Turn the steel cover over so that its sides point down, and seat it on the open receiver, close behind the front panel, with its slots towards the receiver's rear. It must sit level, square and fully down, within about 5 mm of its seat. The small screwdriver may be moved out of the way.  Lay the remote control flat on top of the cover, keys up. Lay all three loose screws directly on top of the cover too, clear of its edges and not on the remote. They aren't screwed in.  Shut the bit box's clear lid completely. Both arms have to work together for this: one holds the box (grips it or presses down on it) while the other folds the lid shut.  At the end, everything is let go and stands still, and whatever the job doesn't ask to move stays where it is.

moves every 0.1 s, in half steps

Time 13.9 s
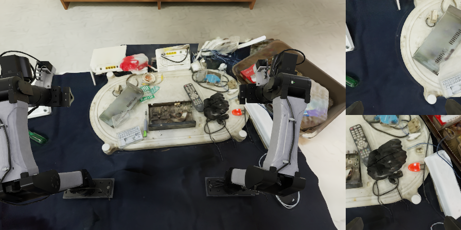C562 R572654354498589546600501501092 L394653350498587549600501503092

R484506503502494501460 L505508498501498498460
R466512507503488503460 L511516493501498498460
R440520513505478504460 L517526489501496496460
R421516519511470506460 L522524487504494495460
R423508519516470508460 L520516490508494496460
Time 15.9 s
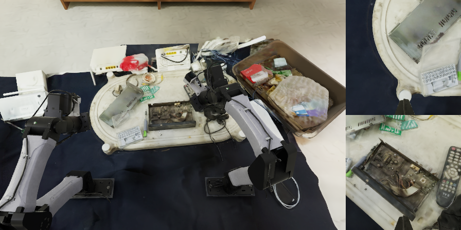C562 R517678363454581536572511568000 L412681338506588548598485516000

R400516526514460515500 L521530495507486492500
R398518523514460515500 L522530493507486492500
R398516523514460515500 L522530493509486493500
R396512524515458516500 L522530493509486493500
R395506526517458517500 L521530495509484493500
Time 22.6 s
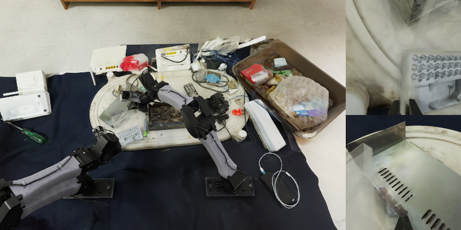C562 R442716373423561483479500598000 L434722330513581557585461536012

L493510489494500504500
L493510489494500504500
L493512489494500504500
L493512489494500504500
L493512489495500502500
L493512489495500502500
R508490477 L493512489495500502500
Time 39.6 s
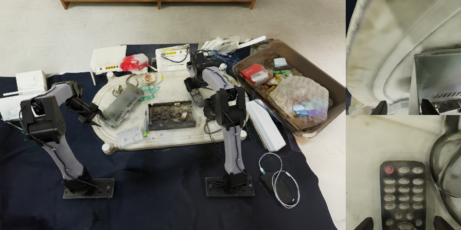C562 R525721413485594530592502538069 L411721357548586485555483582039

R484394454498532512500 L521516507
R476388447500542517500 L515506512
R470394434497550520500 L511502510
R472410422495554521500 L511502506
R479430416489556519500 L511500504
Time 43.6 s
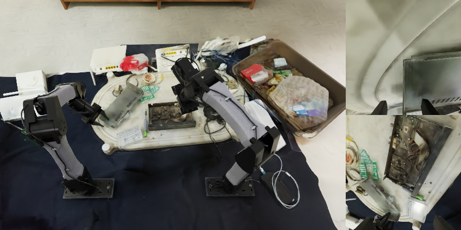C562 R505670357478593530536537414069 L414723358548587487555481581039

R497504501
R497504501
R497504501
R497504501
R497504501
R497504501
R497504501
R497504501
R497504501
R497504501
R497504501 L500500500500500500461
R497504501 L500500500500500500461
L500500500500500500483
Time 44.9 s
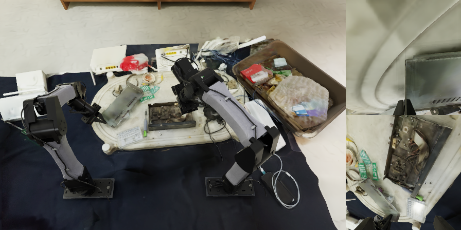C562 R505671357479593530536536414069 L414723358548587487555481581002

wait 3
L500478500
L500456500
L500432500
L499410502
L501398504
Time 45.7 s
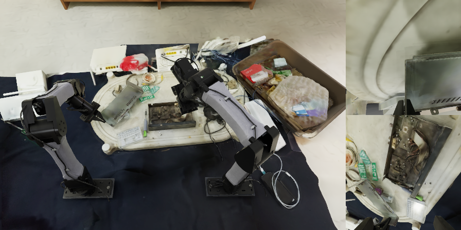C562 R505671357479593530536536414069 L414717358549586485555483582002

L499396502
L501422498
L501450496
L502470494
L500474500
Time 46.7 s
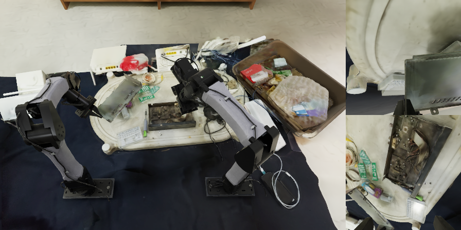C562 R505671357479593530536536414069 L414706358548587486555482581002

hold
hold
hold
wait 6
R500500500499500502470 L510496501508502507499
R500500500499500502470 L518490504517502512498
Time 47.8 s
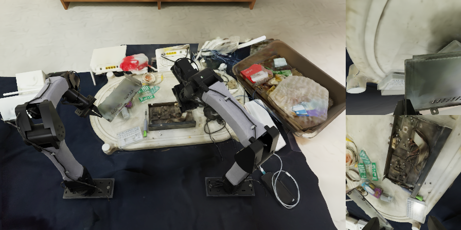C562 R505671357479593530536536414048 L415705358548587487555482581002

R500500500499500502484 L527482508528504523499
L533476514538506531498
L532474522545504535498
L528478529548502538499
L524484534550500539499
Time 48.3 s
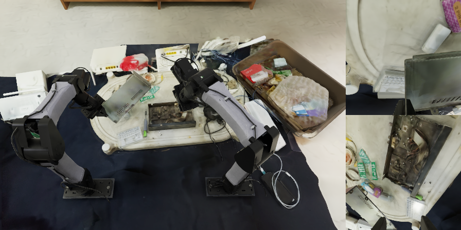C562 R505671357478593529536536414040 L424699356533594501565477573002

L522484540552498540498
L522484546554496538499
L520482552556496539499
L521482554559494538499
L522480559561494537499
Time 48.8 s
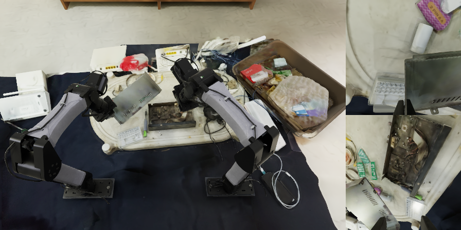C562 R505671357478593529536535414040 L432697356514597520575477562002

L522478559564494535499
L522474563568494537499
L523470566570492536499
L525466568571492532499
L525462568572490530499
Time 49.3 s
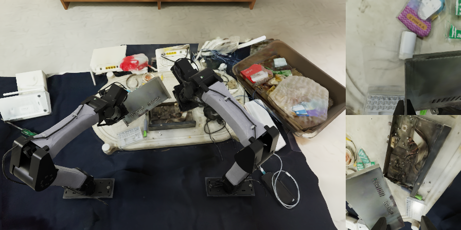C562 R505671357478593529536535414040 L439699357495591542585482549002

L525458568575490529499
L527456567577490528498
L530456564577490528499
L530458564576490525499
L533460563576490525499
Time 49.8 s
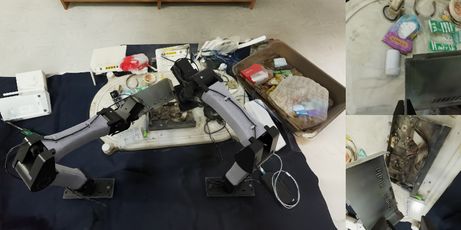C562 R505671357478593529536535414040 L446697361483573566591486538002

L532464558575492527499
L532462552575492527499
L536456549575494527499
L536452547577494523499
R489498519 L536448542577492523499
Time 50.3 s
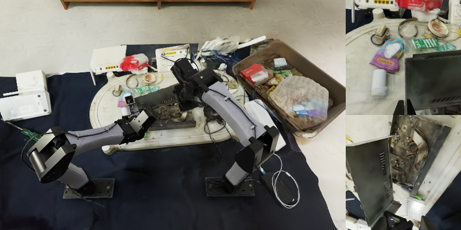C562 R505671357478593529536535414040 L454700365477548585596498528002

R476498536 L536446536575492521499
R463498555 L535442532576492519499
R460498564 L534440525575492516498
R474498544 L518442515561488509499
R478496539 L510446508553488506499
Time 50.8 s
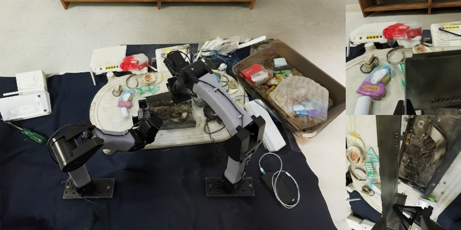C562 R498672366477593530536537414040 L463698371478518596597507521002

R482496534 L502452501545486503499
R480496538 L495456496540486500499
R488504528 L486462491531486496499
R493506521 L477468488524486492499
R493502519 L473472486517486487499
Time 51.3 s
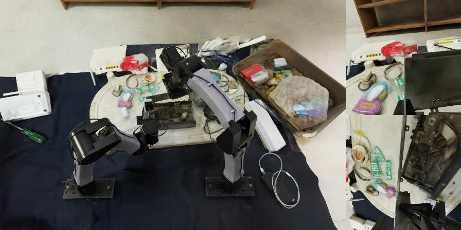C562 R494672371477592531536537414040 L466694372479502598597513521002

R493500521 L473478486514486484499
R493502521 L475484487513486481499
R495504520 L475484487513486481499
R495504520 L479484488513488481498
R497504516 L487484493513492481499
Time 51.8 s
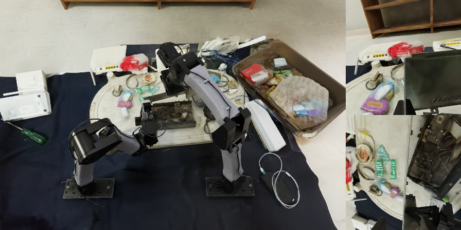C562 R492671374477592531535538414040 L464694371474500597596513526002

R500506511 L495482496512496483499
R504506508 L499484497510500484499
R504504506 L503486499506500489499
R504504506 L502490501505502493499
R504504508 L504494501
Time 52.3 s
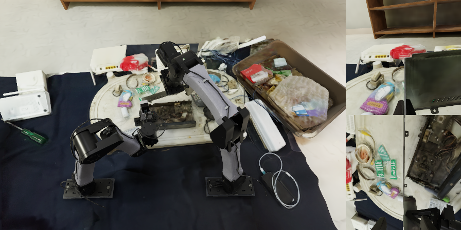C562 R492671375477592531535537414040 L463692371472498596596506528002

R504504508 L504494501
R504506506
R503504503 L503502503
hold
hold
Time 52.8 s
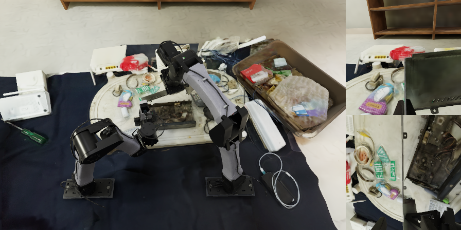C562 R492672376478593530536536414040 L463692371472497596596504528002

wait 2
R494516504
R490530509
R487542512502500501500
R484544515
R481534519507500505500
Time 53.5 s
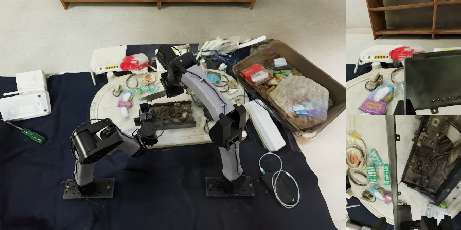C562 R492678376480594526537532413040 L463692371472497596596504528002

R481516519509500505500
R481512517511500506500
R482510515509500505500
R483516513507500505500
R483512513509500505500
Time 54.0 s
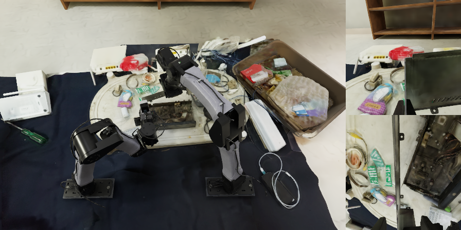C562 R491681378479594528536534413040 L463692371472497596596504528002

R483518511507500505500
R484516509508500503500
R484506509507500505500
R487502508507500505500
R489502507506502502500
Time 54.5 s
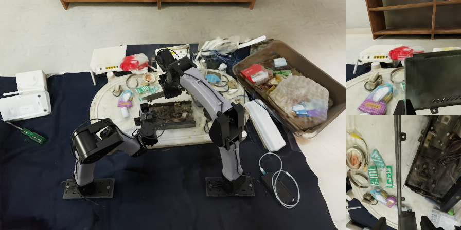C562 R490683379478593529536535414040 L463692371472497596596504528002

R488502504506500502500
R489502502
R490502505
R494502504
R495498502
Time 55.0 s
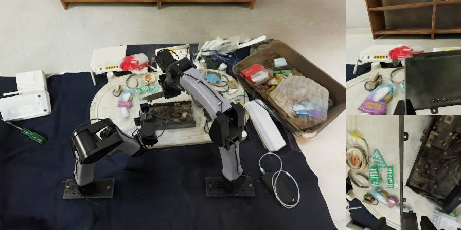C562 R489684379478593529536536414040 L463692371472497596596505528002

R497496501
R498492499
R500492500
R501492498
R503494499
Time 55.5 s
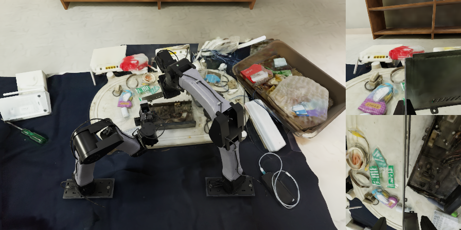C562 R489684379478593530536537414040 L463692371472497596596505528002

R503492499
R503494499
R503494499
R503494499502502501460
R503494499500502500460
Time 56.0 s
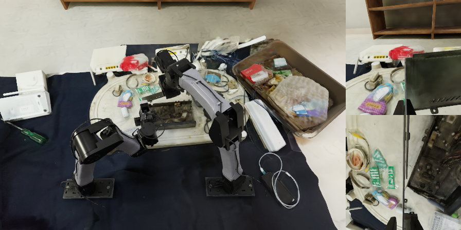C562 R489685380478593531536537414010 L463692371473497596596505528002

R501494498499500502483
R501492496
R501492496
R501492496
R501494496
R501494498
R501494496
R501494496
R501494498
R499494497
R499494497
R497494497
R498494499
R498494499
R498494499
R498494499
R498494499
R498494499 L499500497500500500529
R498496499 L498500499500500500529
R499496502 L498500499500500500519
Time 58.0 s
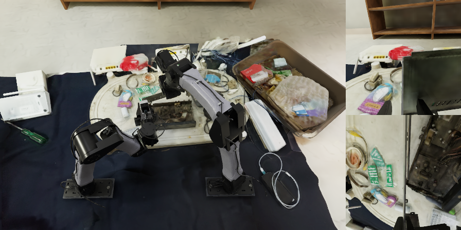C562 R489684378477593529536536414003 L463692371473497596596505528029

R499500508
R499504508
R499504508
R499504508 L509510476
R499504508 L519520454
R499504508 L513526433495504502500
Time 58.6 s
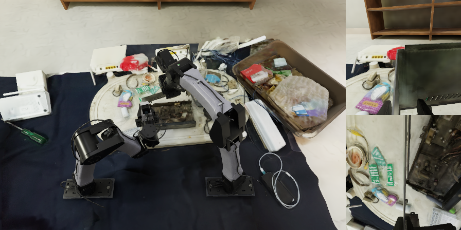C562 R489683378477593529536536414003 L466692368475497597597503525030

R500506506 L498534423490506505500
R500506506 L454520437484512509500
R500506506 L424494456480518510500
R500506506 L427484474480520508500
R500506506 L433492485475530510500
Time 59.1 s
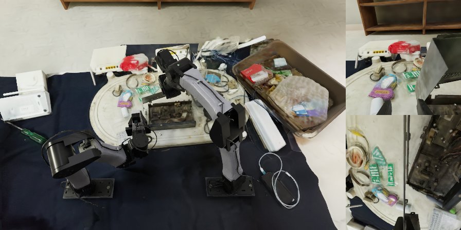C562 R489683379477593530536537414003 L458689357484503599599503515030

R500506506 L437510486467538520500
R503504499509504499498 L445520489462546525500
R503500492516506502498 L462522493458550523500
R508496484526508505498 L487538500454556528500
R505474479535510510498 L500556500450558533500
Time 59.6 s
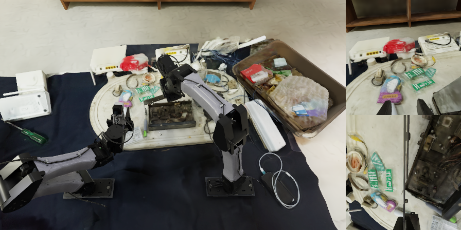C562 R491687377479591535535540416003 L446684359506516599600506493030

R502458484543512515498 L515560501449562535500
R499452491548514519498 L527544503453562530500
R499460496549516517498 L536528506458564523500
R501468496549516517498 L540520506460564518500
R501474498549516517498 L542520507460562516500
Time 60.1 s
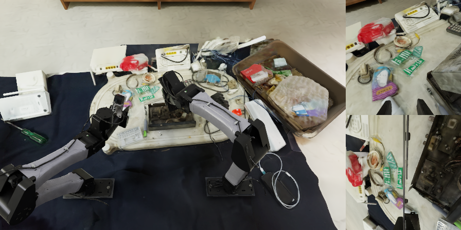C562 R492683371476580555529560426002 L447687363527539588593514465030

R501476498550516520498 L545526505460562518500
R499476502550518520498 L544526503460562516500
R499476502552518521498 L542522502460562516500
R501480504554518521498 L538518501461560514500
R503484503553518523498 L537518498460560511500
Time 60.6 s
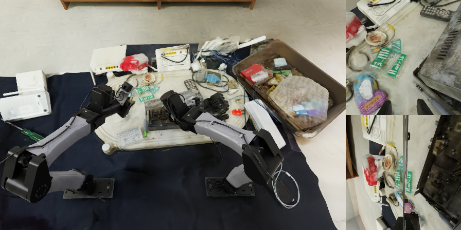C562 R494687367477561576522579443002 L454688371549560564575509434030

R503486503555518524498 L531520490462556510500
R501484503555518524498 L525522483465550509500
R502484501557516525498 L518520473474536508500
R502482501557516525498 L510516467482524504500
R503490503553516523498 L503514467487516502500
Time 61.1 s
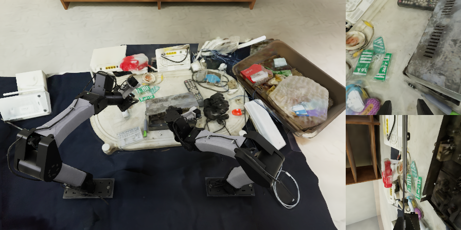C562 R495692364478537590511593465002 L457690372557569544559503420030

R501500503544514520498 L502510475489512500500
R503504503537512515498 L502506482491510501500
R504494501529508515498 L501504485492508499500
R502490501521506512498 L501504490494506500500
R502496501514504509498 L500504494
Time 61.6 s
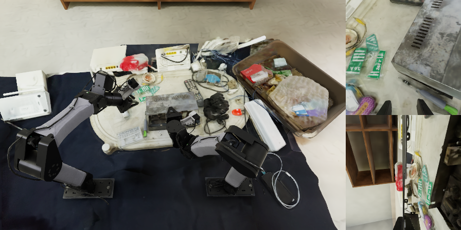C562 R495694365481520596503598480002 L457690370558571540556500417030

R501508498509502505498 L501504496
R502524494
R505530493
R503530492
R502522494
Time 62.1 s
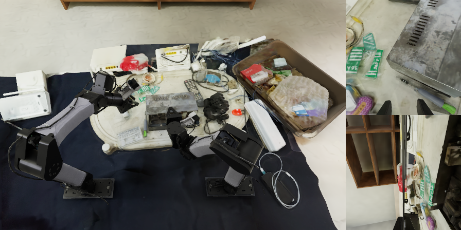C562 R495696365482518597501598482002 L457691369559571538555499417030

R502518494
R503514492
R503516492
R503518492
R503518492
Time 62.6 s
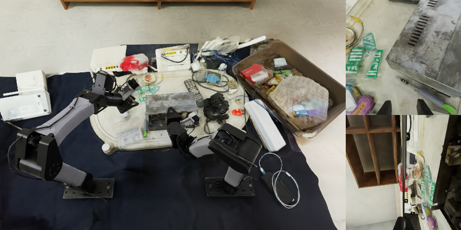C562 R495696365482517597501599483002 L457691369559571538555499417030

R503516492
R501506496
hold
hold
hold
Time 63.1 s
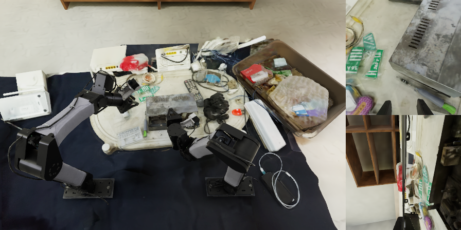C562 R495697364482517597502599483002 L457691369559571538555499417030

hold
hold
hold
R499514504501502498498 L499498502500498500470
R495526509 L500498500500498500470
R495532509501504498498 L499498502500498500489
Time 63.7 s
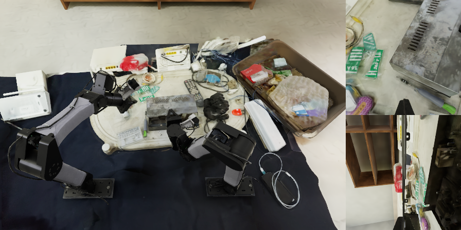C562 R495701365483518597504598482002 L457691369559571538555499417000

R495524509
R495510507505502504498
R494506506506502506498
R494508506504500506498
R494512504504500506498
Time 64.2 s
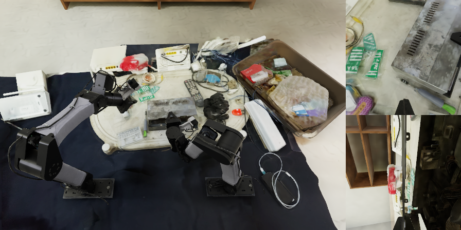C562 R495707365484519597505598482002 L457691369559571538555499417000

R496512505504500506498
R496510505504500506498
R497506503
R497504503
R497506503
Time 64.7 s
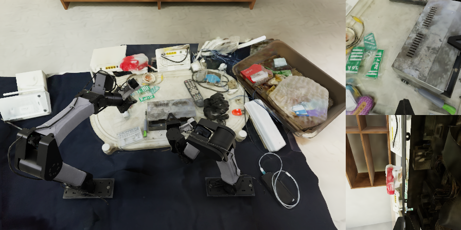C562 R495711365484517597504598483002 L457691369559571539556499417000

R497510503
R497508503
R497500503
R497498503
R497496503
